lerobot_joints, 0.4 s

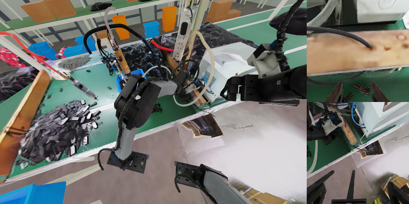R joints -12 76 98 -85 -5 -12, 270 -224 302, 46 -1 -89, 1 -100 2, 93. L joints -29 125 86 -15 22 30, 440 -129 35, 29 -59 -75, -91 -42 -2, 43. Camera 56 1 550, 50 17 -85, 19 -98 -8
{"right_j1.pos": -12.0, "right_j2.pos": 76.3, "right_j3.pos": 97.9, "right_j4.pos": -84.5, "right_j5.pos": -4.9, "right_j6.pos": -11.7, "right_grip.pos": 100, "left_j1.pos": -28.7, "left_j2.pos": 125.5, "left_j3.pos": 86.4, "left_j4.pos": -15.5, "left_j5.pos": 22.4, "left_j6.pos": 29.5, "left_grip.pos": 46}

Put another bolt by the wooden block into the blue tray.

{"right_j1.pos": -12.0, "right_j2.pos": 76.3, "right_j3.pos": 97.9, "right_j4.pos": -84.5, "right_j5.pos": -4.9, "right_j6.pos": -11.7, "right_grip.pos": 100, "left_j1.pos": -28.8, "left_j2.pos": 127.4, "left_j3.pos": 86.2, "left_j4.pos": -15.6, "left_j5.pos": 21.7, "left_j6.pos": 28.7, "left_grip.pos": 47}
